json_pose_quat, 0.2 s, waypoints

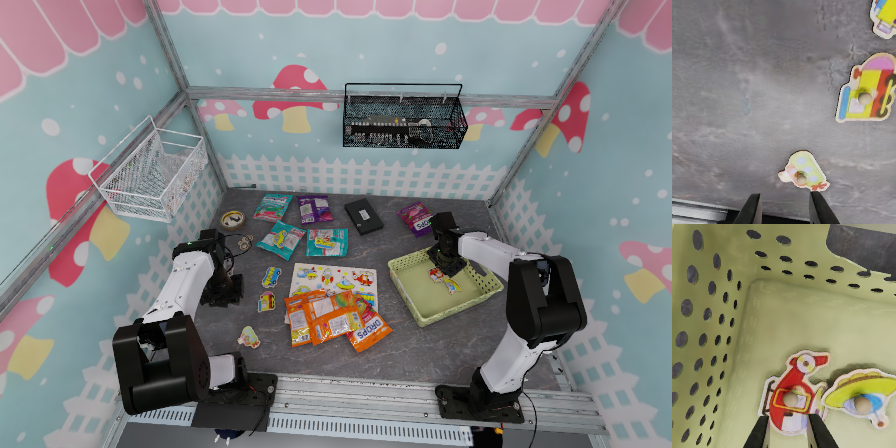R 376 -278 61, 30 -25 -92, -79 -61 -9, 24. L 190 355 101, 0 0 -100, 26 -97 0, 28. Camera -117 55 833, 64 3 -77, 6 -100 1
{"right": {"position": [0.376, -0.278, 0.061], "rotation": [0.047, 0.876, -0.441, 0.192], "gripper": 0.024}, "left": {"position": [0.190, 0.355, 0.101], "rotation": [0.002, 0.992, 0.129, -0.002], "gripper": 0.028}}

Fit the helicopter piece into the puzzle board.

{"right": {"position": [0.378, -0.280, 0.030], "rotation": [0.079, 0.887, -0.419, 0.178], "gripper": 0.025}, "left": {"rotation": [0.003, 0.992, 0.129, -0.002]}}
